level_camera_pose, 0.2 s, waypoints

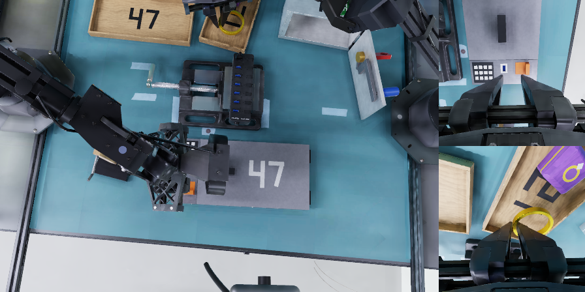R 7 748 455, 9 97 -21, 98 -4 20, 5. L -60 674 81, 26 96 -2, -5 0 -100, 25. Camera 790, 1 98 20, 100 -1 0
R502687364509597479598496520005 L485669270526596498495500400025

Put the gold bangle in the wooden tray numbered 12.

R502691363511597479598494520000 L485669270526596498495500400024
